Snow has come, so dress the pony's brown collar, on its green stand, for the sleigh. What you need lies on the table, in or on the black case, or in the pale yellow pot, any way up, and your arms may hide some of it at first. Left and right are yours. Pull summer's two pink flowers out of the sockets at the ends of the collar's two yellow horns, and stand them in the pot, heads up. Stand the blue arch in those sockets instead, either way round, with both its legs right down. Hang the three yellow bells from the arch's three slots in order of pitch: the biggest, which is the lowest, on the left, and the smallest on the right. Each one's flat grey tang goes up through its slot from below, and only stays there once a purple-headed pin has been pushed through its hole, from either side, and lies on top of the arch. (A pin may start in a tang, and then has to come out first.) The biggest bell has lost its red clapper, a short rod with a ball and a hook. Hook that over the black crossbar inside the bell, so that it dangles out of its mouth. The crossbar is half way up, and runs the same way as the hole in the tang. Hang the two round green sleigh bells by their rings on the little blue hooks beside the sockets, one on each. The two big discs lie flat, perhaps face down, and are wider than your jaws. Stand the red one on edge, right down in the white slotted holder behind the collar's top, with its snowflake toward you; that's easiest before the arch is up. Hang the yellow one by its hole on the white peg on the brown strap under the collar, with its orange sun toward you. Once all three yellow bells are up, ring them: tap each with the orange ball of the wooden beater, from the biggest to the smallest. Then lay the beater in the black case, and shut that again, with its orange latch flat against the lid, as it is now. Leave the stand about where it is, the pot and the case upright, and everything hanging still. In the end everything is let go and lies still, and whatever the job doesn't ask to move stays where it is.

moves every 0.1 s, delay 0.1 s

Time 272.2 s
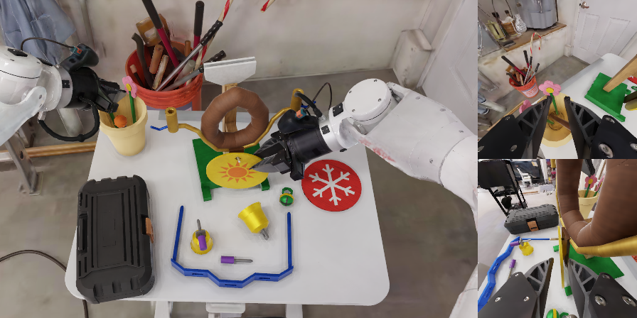C556 R513692372421562498504507600020e589616306 L447677404546568557578499438027e394617293

R510492500
R519485500
R524481501
R524482499
R523502500504496494509
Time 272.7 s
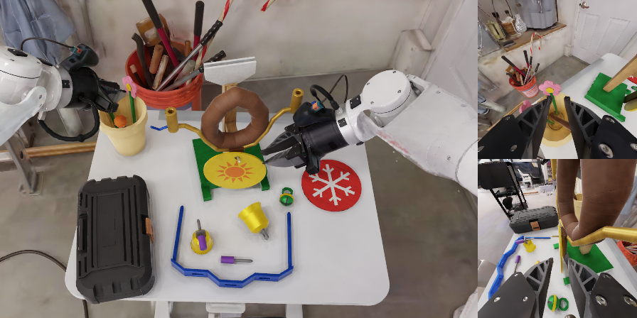C556 R521685372421561498504507600020e592614304 L447677404546568557578499438027e394617293

R522522501507493489509
R512518500504495493505
R513518501505495493510
R518527500508492489510
R512519499505496492506
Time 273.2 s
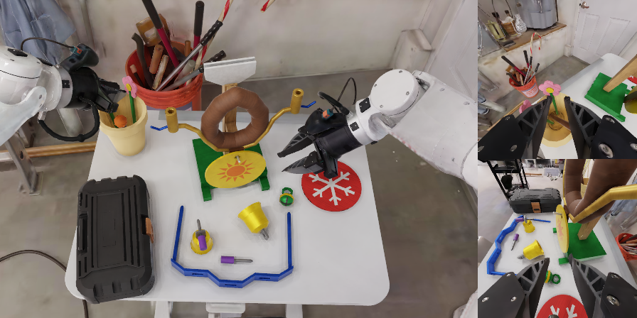C556 R531696373433574499491494599037e592613304 L447677404546568557578499438027e394617293

R511516500504495493510e500505500
R516520502507492490509e499506501
R517522504508491489509
R517520505509491489505
R518518506509490488500
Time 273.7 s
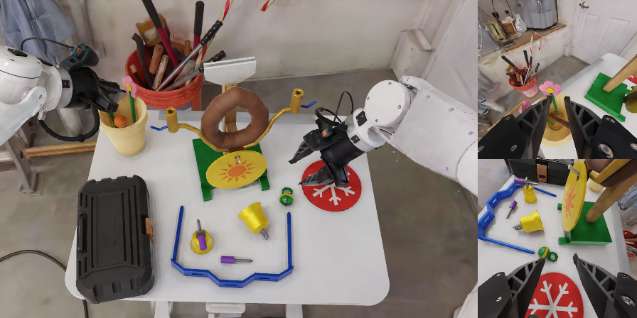C556 R539706375447585502476483596050e591614305 L447677404546568557578499438027e394617293

R518515506509489488500
R516511508509489488500
R516510508508489488500
R513508509508489489500
R514507509508489490500
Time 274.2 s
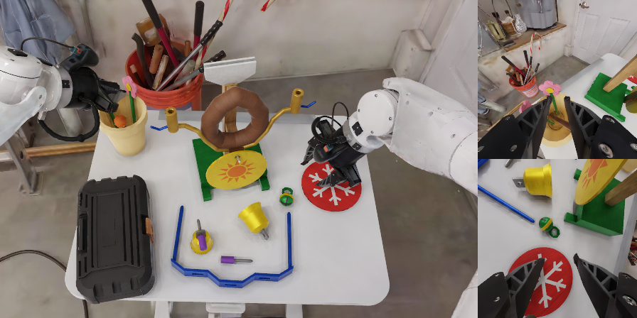C556 R549712380466594509453475585050e588612306 L447677404546568557578499438027e394617293

R513506509508488490500
R512505509508487490500
R510504509507487490500
R510503510507487490500
R508502510507486491500e498501501
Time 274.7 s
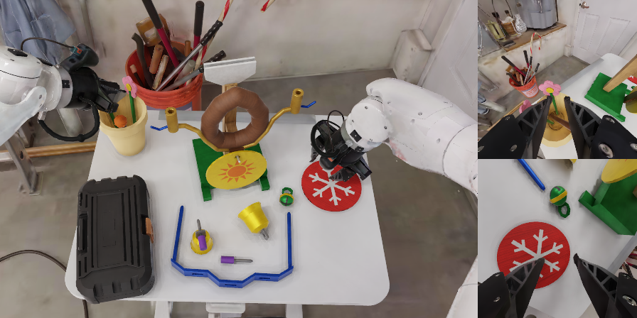C556 R555715385481597517430474567050e586611308 L447677404546568557578499438027e394617293

R508501509507486491500e499502501
R505501509506487492500
R505500509505486492500
R505499509505485491500
R506499509505486491500
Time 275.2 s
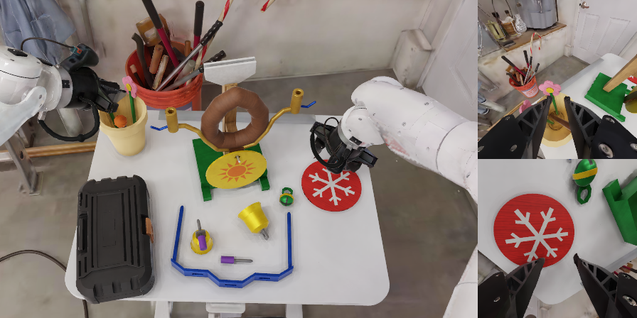C556 R559715390491596525411481542050e585610309 L447677404546568557578499438027e394617293

R504499508505485492500
R503499507504485492500
R501500503502492495500
R500499504502492495500
R502499506503487493500
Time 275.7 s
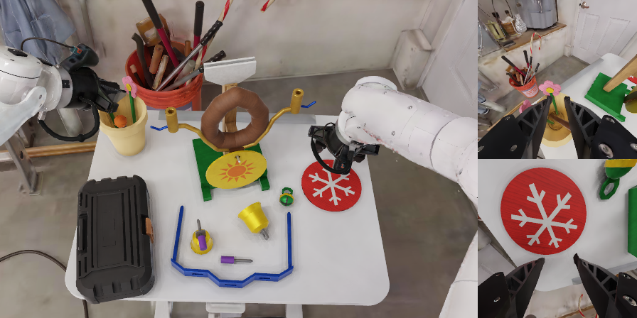C556 R561714394497595530403490520050e583608310 L447677404546568557578499438027e394617293

R501499504502491495500
R502499504502491495500
R501498506503486493500
R500499504502491495500e501502500
Re502503499
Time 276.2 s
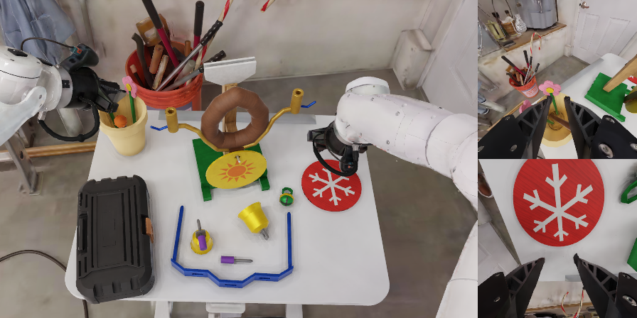C556 R562713396501594534400500500050e581607310 L447677404546568557578499438027e394617293

hold
hold
hold
R499511500
R499521501
R499519499
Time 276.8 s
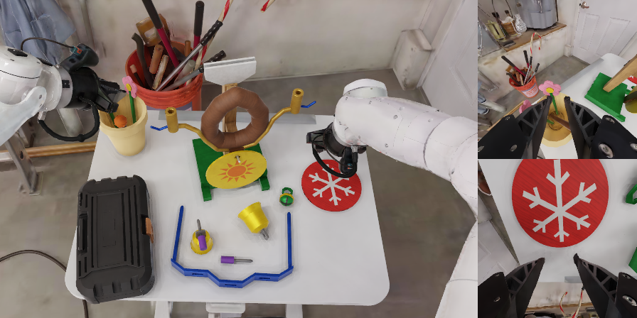C556 R561718396500594534400500500050e581609310 L447677404546568557578499438027e394617293

R500512497
R500505491498500500500
R500502483495500500500
R501500478491500500500
R500501477488500500500
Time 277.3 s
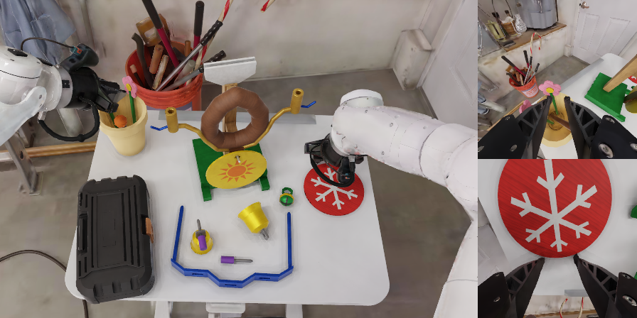C556 R561721390500596527400500500050e581611310 L447677404546568557578499438027e394617293

R500500475488500500500
R500500473489500500500
R501500471493500500500
R501500471496500500500
R499500470
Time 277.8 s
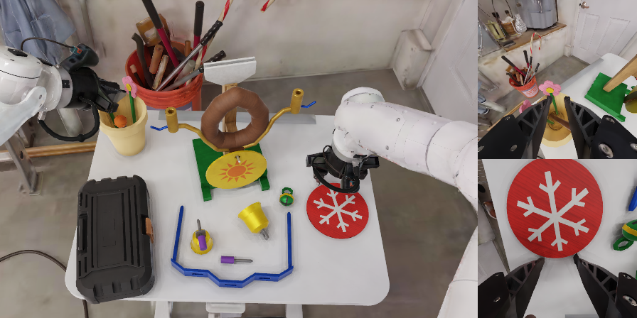C556 R561721376500599511400500501050e584608308 L447677404546568557578499438027e394617293

R498500470
R499500469e522496483
R499500469e521498483
R496500470
R497500470
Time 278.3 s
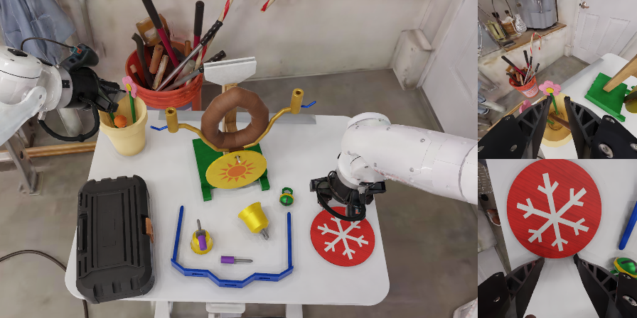C556 R561721360500599511400500501050e594605301 L447677404546568557578499438027e394617293

R499500470
R499500470
R499500470
R499500473
R499500482e511504488
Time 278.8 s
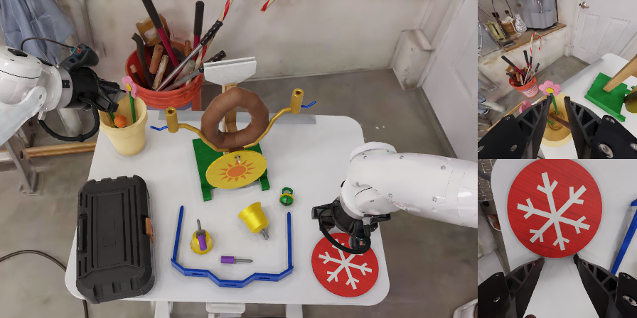C556 R561721346500599511400500501050e601604294 L447677404546568557578499438027e394617293

R500500485e510505489
R499500486
R499500487
R500500489
R500500492
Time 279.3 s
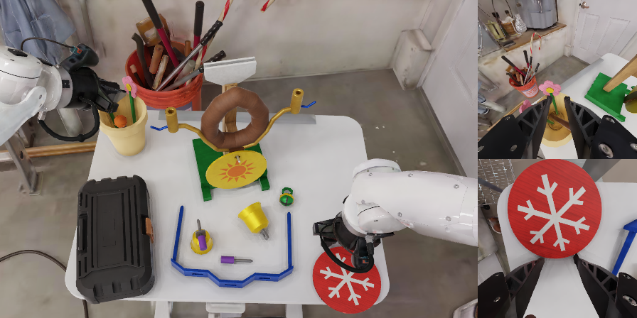C556 R561721339500599511400500500050e605604289 L447677404546568557578499438027e394617293

R500500493
R501500493
R501500492
R501500493
R501500496
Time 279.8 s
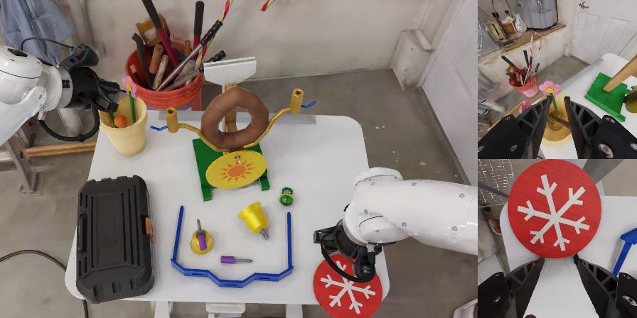C556 R561721335500599510400500500050e607604287 L447677404546568557578499438027e394617293

hold
hold
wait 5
R500488501
R500475503
R499481503 L503488491503502501500
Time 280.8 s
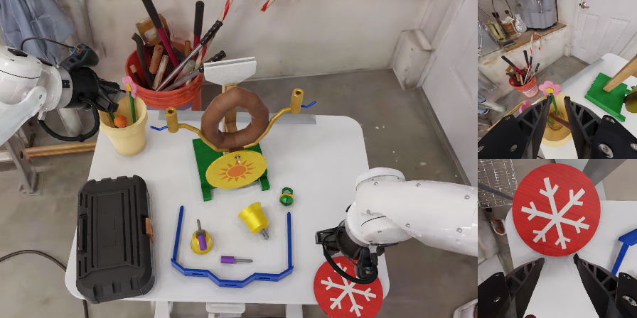C556 R561716335501600510400500501050e608604286 L447677404546568557578499438027e393617292

R498493503 L507477483506504501500
L510470480507505501500
L508480486505503501500
L508480486505503501500
L509476481507504501500
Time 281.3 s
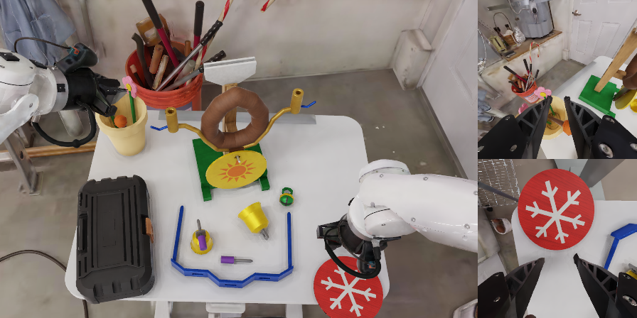C556 R561714336500599511400500501050e608602284 L450667396548564560574507434027e388614285

L510470480508505501500
L514474477509506502500
L516477475510506502500
L515484478508505501500
L516489478509505502500e493507485
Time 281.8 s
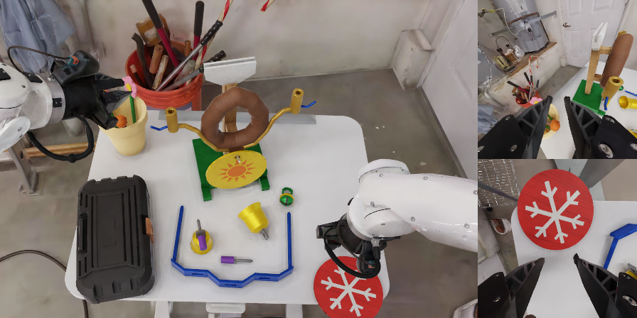C556 R561714336500599511400500500050e608602284 L457655385551556565568520429027e383613275

L520492474511507503500
L519496476508506502500
L519502477508506502500
L521507475511507502500
L522511473510507502500
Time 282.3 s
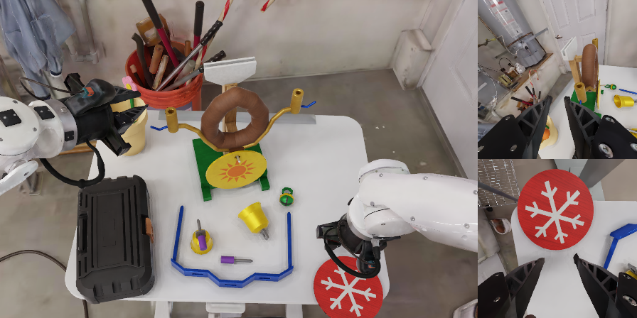C556 R561714336500599511400500500050e608602284 L467653373556546569558538428027e380616269

L522513473509506502500
L523514473510507503500
L523515473509507503500
L523514474509506502500
L523514473510507502500
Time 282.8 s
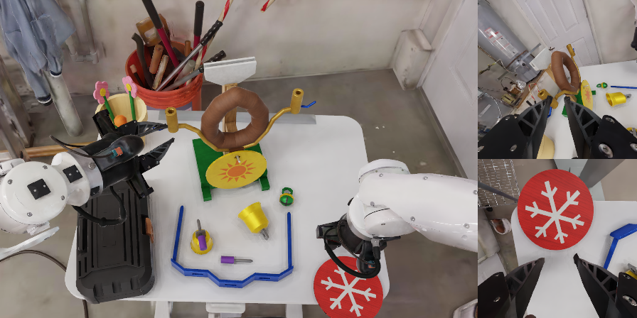C556 R561714336500599511400500500050e608602284 L478659361562535570547555431027e379618267

L524514473510507502500
L523514474509507503500
L524515473509507503500
L522514474510506502500e504515505
L523514473509507502500e504516505
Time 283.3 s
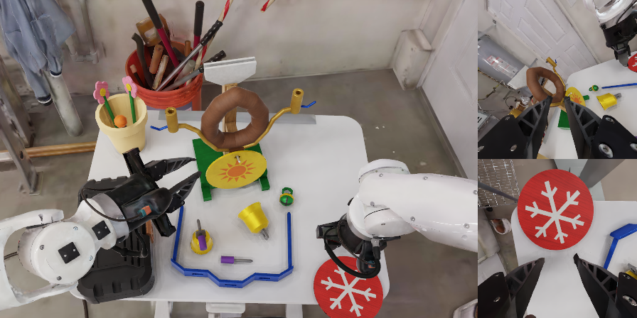C556 R561714336500599511400500500050e608602284 L491666348569525568535571439027e381623269

L523513474509507502500
L522513475510507502500
L522515475509506502500
L522516476509506503500
L522516475510506503500
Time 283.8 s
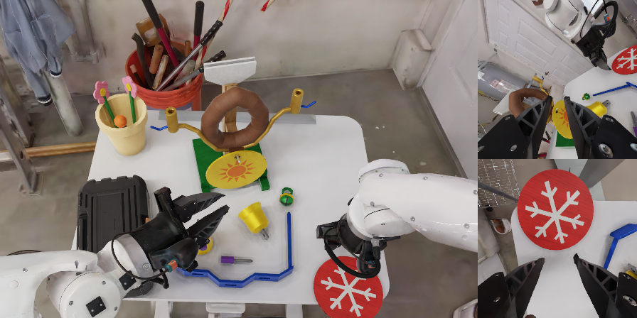C556 R561714336500599511400500500050e608602284 L503671336576516563524583450027e385631275

L521518477509506503500
L522521477508506503500
L521520479509505502500
L521522480508505502500e515524508
L521524482508505503500e516524506
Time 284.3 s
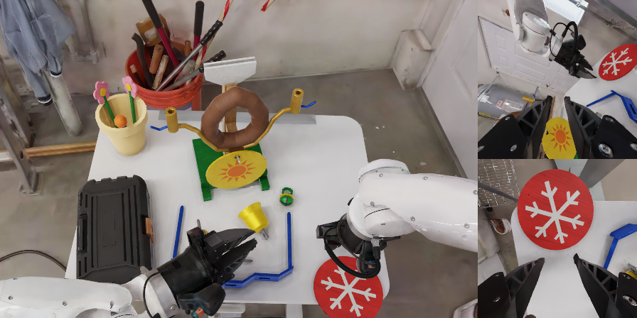C556 R561714336500599511400500500050e608602284 L515680324582509557515592464027e392640282

L520523483508505502500
L520524484507505502500
L519528485506504503500
L520527486507504502500
L511518491504502501500
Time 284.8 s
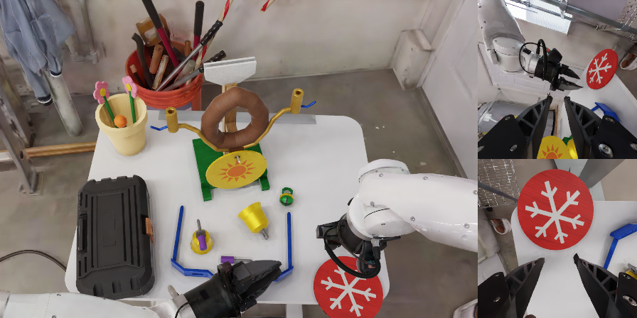C556 R561714336500599511400500500050e608602284 L527692316586504550509597476027e402651286

L511519492504502501500
L517523489506503502500
L520528486506504503500
L512519491504503501500
L512519491504503501500
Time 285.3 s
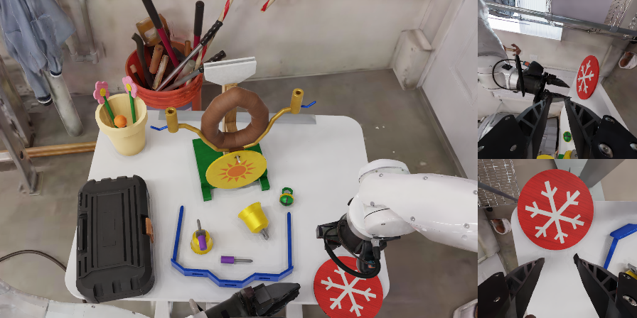C556 R561714336500599511400500500050e608602284 L535702312589502546506599484027e412659288

L517524488506503502500
L519526487506503502500e522519494
L512520491504503502500e514514494
L510516494503502501500
L510514495504502501500
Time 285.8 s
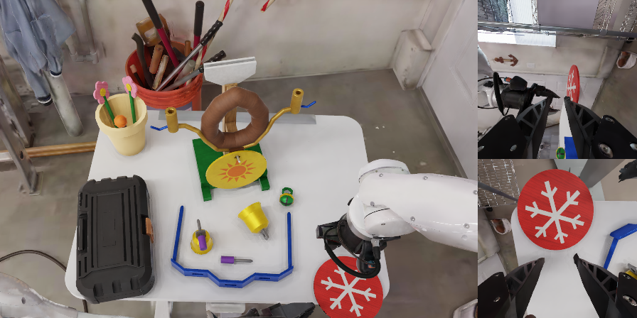C556 R561714336500599511400500500050e608602284 L542712307591501541502600493027e420666287

L510513493503502501500
L507512495503501501500
L506509495
L504508496502501501500
L504506496
